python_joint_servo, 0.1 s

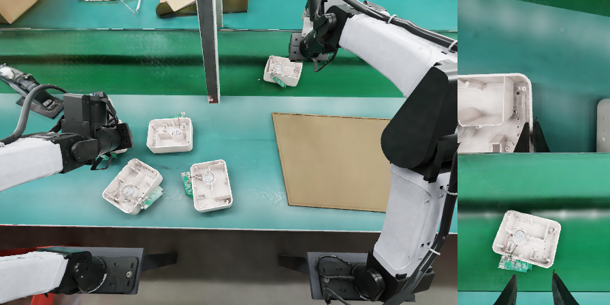R joints 12 132 118 -38 8 10, 589 -204 125, 62 1 -78, 0 -100 -2, 34. L joints -5 86 37 -5 -11 -15, 350 315 43, 59 16 -79, 24 -97 -1, 3. Camera 56 -7 552, 43 2 -90, 2 -100 -1
right.servo_j([0.212, 2.304, 2.059, -0.668, 0.135, 0.177])
right.gripper.move(0.034)
left.servo_j([-0.090, 1.504, 0.644, -0.088, -0.199, -0.255])
left.gripper.move(0.003)

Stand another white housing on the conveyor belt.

right.servo_j([0.257, 2.219, 1.906, -0.614, 0.125, 0.154])
right.gripper.move(0.035)
left.servo_j([-0.076, 1.476, 0.763, -0.221, -0.181, -0.238])
left.gripper.move(0.000)
